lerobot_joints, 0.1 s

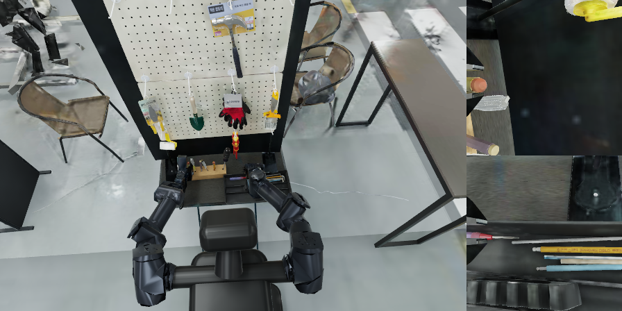R joints -45 -8 56 -47 -143 -24 -50, 601 -119 78, 36 9 -93, -93 -4 -36, 15. L joints -34 21 -40 -55 40 17 12, 662 216 114, 85 -7 -53, -11 -99 -5, 23. Camera -159 -25 1448, 55 -1 -84, -6 -100 -3
{"right_j1.pos": -45.3, "right_j2.pos": -8.3, "right_j3.pos": 55.8, "right_j4.pos": -46.6, "right_j5.pos": -143.2, "right_j6.pos": -23.8, "right_j7.pos": -49.9, "right_grip.pos": 14, "left_j1.pos": -33.8, "left_j2.pos": 20.7, "left_j3.pos": -39.7, "left_j4.pos": -54.6, "left_j5.pos": 40.2, "left_j6.pos": 16.6, "left_j7.pos": 12.1, "left_grip.pos": 21}

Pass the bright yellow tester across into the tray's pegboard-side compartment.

{"right_j1.pos": -43.7, "right_j2.pos": -14.6, "right_j3.pos": 58.3, "right_j4.pos": -59.9, "right_j5.pos": -148.0, "right_j6.pos": -28.8, "right_j7.pos": -51.0, "right_grip.pos": 14, "left_j1.pos": -33.9, "left_j2.pos": 20.4, "left_j3.pos": -39.6, "left_j4.pos": -53.9, "left_j5.pos": 40.2, "left_j6.pos": 15.7, "left_j7.pos": 11.6, "left_grip.pos": 0}
